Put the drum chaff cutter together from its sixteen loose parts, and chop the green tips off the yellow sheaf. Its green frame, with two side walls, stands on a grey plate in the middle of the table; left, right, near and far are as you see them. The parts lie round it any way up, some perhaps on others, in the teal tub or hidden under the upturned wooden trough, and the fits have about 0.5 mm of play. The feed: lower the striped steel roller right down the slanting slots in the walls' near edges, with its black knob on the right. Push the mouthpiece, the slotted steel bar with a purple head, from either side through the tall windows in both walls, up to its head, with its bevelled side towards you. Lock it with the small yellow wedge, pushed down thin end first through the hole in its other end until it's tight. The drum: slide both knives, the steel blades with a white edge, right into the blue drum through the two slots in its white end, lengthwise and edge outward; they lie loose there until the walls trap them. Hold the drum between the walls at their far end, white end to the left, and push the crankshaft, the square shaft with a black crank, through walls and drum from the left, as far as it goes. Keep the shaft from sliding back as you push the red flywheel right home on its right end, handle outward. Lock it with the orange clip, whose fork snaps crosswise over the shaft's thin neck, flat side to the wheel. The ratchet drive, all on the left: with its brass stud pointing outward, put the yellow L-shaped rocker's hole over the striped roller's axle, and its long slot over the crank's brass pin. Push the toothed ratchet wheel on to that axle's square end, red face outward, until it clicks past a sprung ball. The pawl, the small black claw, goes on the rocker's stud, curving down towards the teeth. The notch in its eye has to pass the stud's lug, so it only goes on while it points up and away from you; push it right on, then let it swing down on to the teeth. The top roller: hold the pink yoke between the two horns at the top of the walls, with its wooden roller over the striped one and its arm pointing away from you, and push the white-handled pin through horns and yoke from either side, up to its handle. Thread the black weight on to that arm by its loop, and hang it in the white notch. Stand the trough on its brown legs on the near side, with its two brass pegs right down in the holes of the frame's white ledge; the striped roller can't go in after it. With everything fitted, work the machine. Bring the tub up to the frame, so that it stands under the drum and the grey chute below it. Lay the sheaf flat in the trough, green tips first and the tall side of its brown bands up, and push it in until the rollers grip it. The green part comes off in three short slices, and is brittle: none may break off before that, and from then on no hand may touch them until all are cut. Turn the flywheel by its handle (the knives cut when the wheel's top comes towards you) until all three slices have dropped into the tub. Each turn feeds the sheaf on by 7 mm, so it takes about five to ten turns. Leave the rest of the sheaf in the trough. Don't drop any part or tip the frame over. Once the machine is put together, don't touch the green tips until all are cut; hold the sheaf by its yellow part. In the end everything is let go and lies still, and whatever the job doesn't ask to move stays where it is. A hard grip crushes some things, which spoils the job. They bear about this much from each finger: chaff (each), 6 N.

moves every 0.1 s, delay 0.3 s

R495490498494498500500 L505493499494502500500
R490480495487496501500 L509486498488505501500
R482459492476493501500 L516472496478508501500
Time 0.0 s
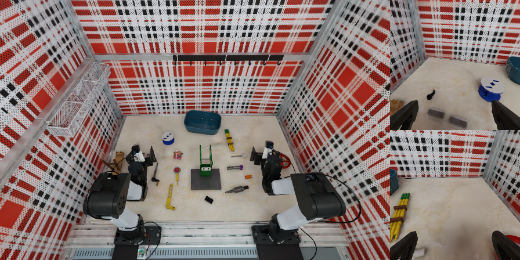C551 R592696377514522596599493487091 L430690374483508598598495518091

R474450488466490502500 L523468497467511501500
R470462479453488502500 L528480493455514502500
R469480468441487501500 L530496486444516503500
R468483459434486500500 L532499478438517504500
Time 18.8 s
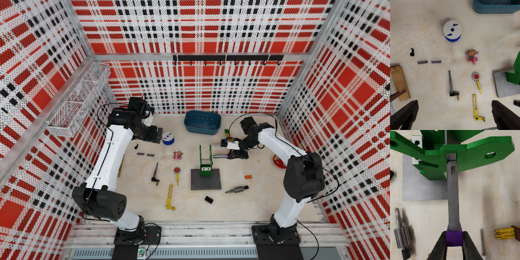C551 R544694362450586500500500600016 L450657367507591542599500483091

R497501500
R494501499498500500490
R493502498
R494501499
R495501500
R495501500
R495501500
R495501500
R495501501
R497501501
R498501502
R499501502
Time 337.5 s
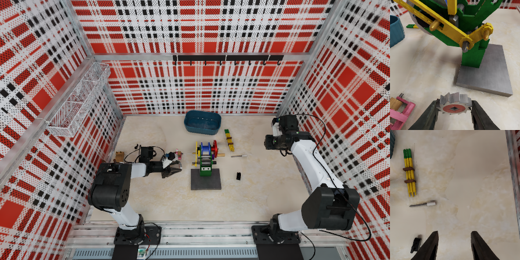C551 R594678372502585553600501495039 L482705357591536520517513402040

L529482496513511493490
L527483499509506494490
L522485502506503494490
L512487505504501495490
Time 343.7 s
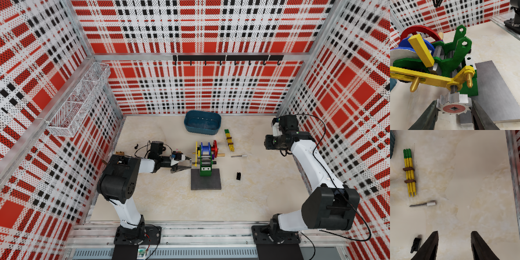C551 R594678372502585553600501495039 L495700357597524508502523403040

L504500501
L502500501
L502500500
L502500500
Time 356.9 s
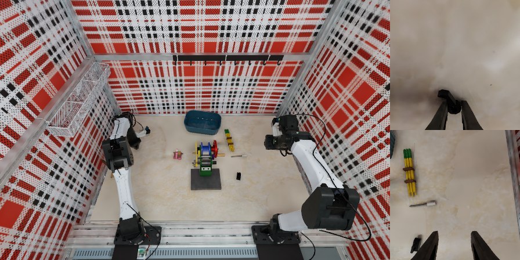C551 R594678372502585553600501495039 L408724398500600500565500424016

L529463480515509486490
L539458482525512480490
L545460485533515477490
L548464493538516475490
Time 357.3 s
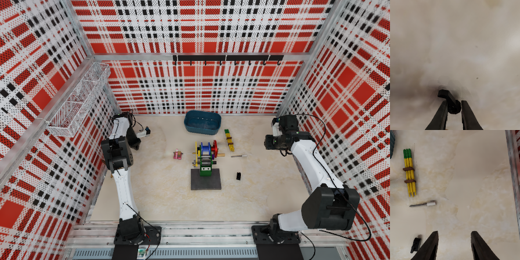C551 R594678372502585553600501495039 L414720390509600499562494422016

L547470496539518475490
L546471496539519475490
L547469496539520475490
L548466494539521475490
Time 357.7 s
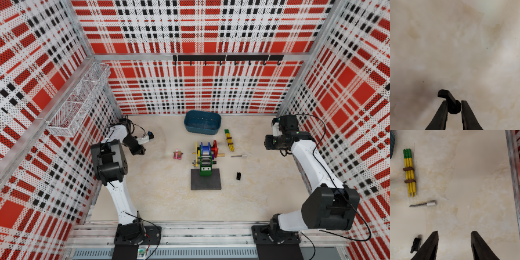C551 R594678372502585553600501495039 L428714380531594517551498414016

L549464491539523475490
L550463488539524475490
L550463485538524476490
L551463482538525476490
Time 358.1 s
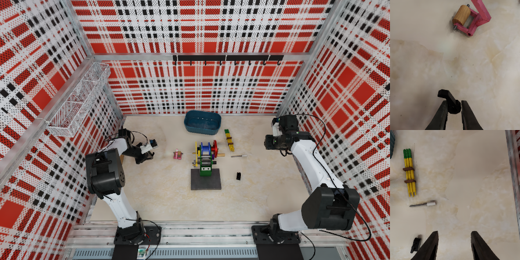C551 R594678372502585553600501495039 L444711372560573532534513407016

L551463480538526476490
L551463478538526476490
L549463476537526476490
L548463474537526476490
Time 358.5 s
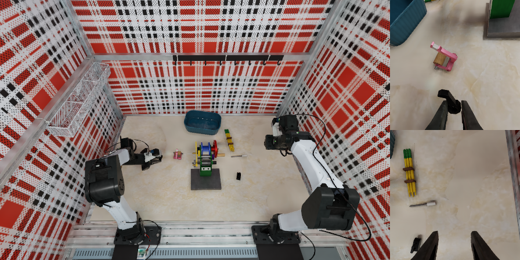C551 R594678372502585553600501495039 L456707365579552533520530407016

L547462473537527476490
L545465470536527476490
L543469473531524478490
L541476475526521481490
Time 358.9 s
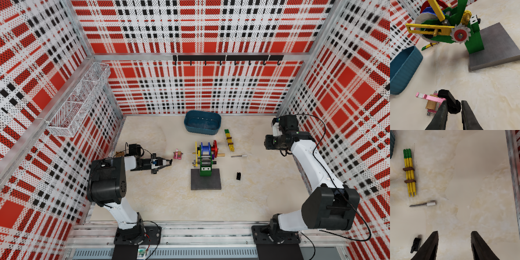C551 R594678372502585553600501495039 L472702358594526522506551414016

L536480484519514486490
L532480493515508490490
L527479498512504493490
L526480498509502495490
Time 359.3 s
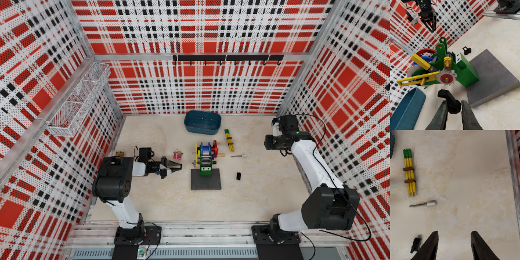C551 R594678372502585553600501495039 L486698350600506504499568427016

L519480498508500496490
L508482501507498497490
L500486502506497498490
L498491501504497498490
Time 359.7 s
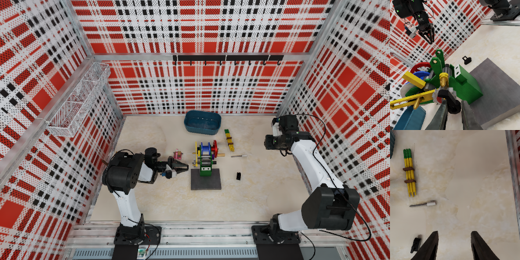C551 R594678372502585553600501495039 L494697349600502498497571430016

L498494500502497499490
L498495499502498499490
L498496499
L498496500
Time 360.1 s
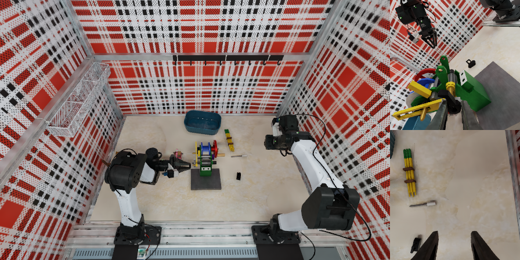C551 R594678372502585553600501495039 L494694349600501500499573432016

L499497501
L499498501
L499499501
hold
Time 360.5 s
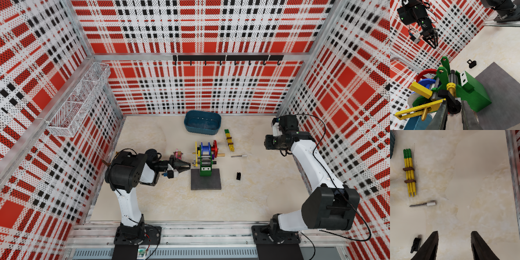C551 R594678372502585553600501495039 L494693349600500500500574433016

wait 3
L500498500494500499490
L500498501489500499490
L501497502484500498490
L501499503480500498490
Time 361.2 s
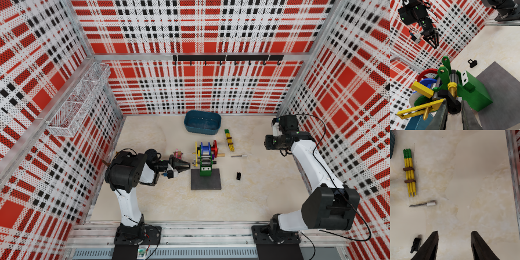C551 R594678372502585553600501495039 L494693349600500501501574433016

L501501502484500498490
L501501502490500499490
L501501501495500499490
L501502501
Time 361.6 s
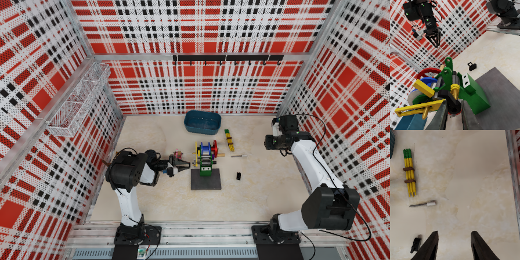C551 R594678372502585553600501495039 L494692350600498501502562422016

L501502501
L501504501
L501503501
L501502501
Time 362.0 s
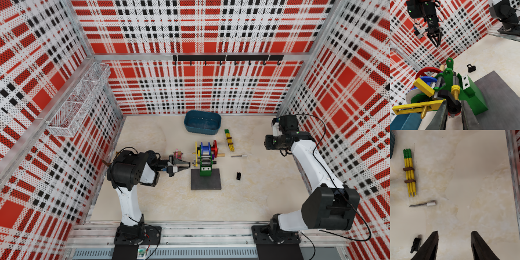C551 R594678372502585553600501495039 L494691350600498501502561421016

hold
hold
hold
L503499502
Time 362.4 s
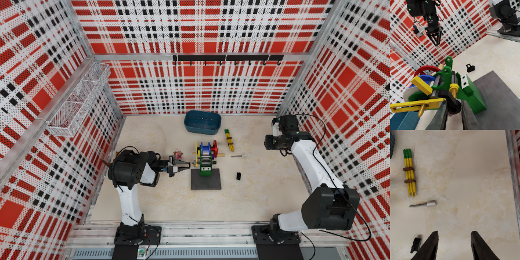C551 R594678372502585553600501495039 L494692350600498501502559419016

L506499502
L505500502
L504501500
L503502500
L502502499
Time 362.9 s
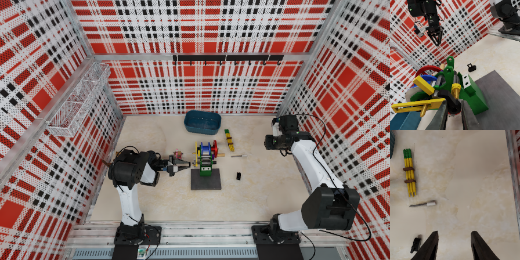C551 R594678372502585553600501495039 L494692351600497502503560420016

L502502499
L502501499
L502501499
hold
hold
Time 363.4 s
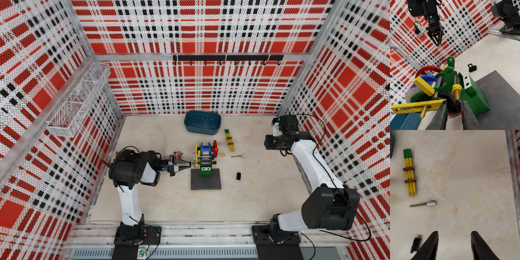C551 R594678372502585553600501495039 L495692351600497502503560420016

hold
hold
hold
L503499499
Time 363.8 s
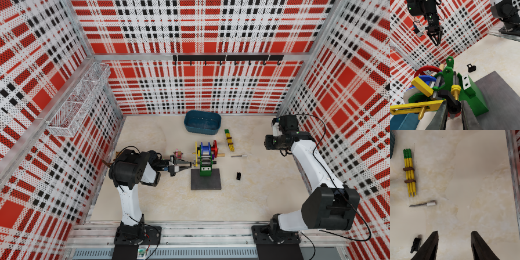C551 R594678372502585553600501495039 L495692350600498502503559420016

L506499499
L507499499
L504499500
L501499501
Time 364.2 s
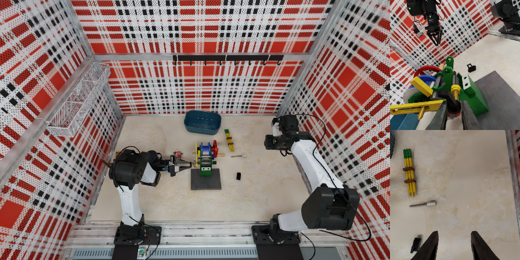C551 R594678372502585553600501495039 L496693350600498501502559420016

L500498501
hold
hold
hold
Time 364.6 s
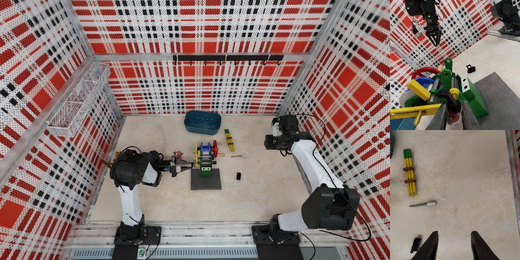C551 R594678372502585553600501495039 L497693350600498501502559419016

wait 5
L503498500
L506498500
L506498500
L507498501
L507499502
L506499501
